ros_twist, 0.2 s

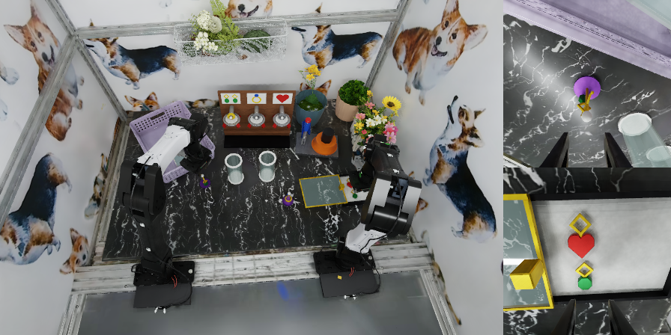R 236 -406 69, 0 -2 -100, 3 -100 2, 29. L 342 178 106, -1 -2 -100, 78 -63 1, 32. Camera -197 1 977, 52 -1 -85, -6 -100 -2

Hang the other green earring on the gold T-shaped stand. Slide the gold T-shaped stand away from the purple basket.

right_twist: {linear: {x: -0.003, y: 0.000, z: -0.001}, angular: {x: 0.00, y: 0.00, z: 0.00}}
right_gripper: {position: 0.030}
left_twist: {linear: {x: 0.000, y: 0.000, z: 0.000}, angular: {x: 0.00, y: 0.00, z: 0.00}}
left_gripper: {position: 0.032}
